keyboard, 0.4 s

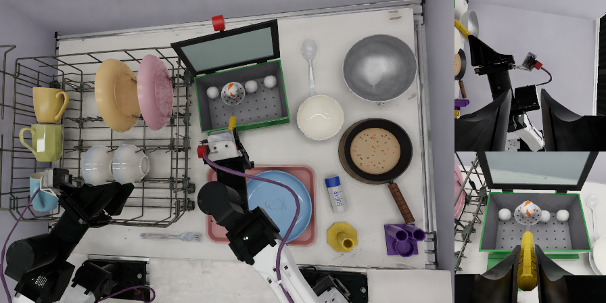R -120 655 95, -13 27 95, 99 -3 15, 16. L -318 537 -21, 60 -2 80, -12 -99 7, 33. Camera 876, -19 98 8, 98 19 0

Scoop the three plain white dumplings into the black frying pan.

R> a1 r1 x16
